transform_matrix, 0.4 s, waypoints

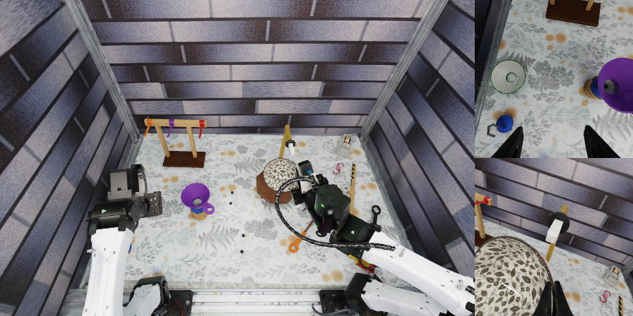R 305 -127 303, 97 19 -15, 23 -94 26, 5. L 239 334 229, 56 8 -82, 13 -99 0, 60. Camera -120 59 893, 63 0 -78, 0 -100 0
right matrix: 0.092 0.230 0.969 0.305 0.291 -0.937 0.195 -0.127 0.952 0.264 -0.153 0.303; gripper: 0.005
left matrix: 0.815 0.134 0.564 0.239 0.108 -0.991 0.080 0.334 0.570 -0.004 -0.822 0.229; gripper: 0.060

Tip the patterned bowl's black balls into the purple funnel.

right matrix: 0.531 0.122 0.839 0.326 0.034 -0.992 0.123 -0.216 0.847 -0.036 -0.530 0.247; gripper: 0.000
left matrix: 0.815 0.130 0.565 0.239 0.107 -0.992 0.074 0.334 0.570 0.000 -0.822 0.229; gripper: 0.061
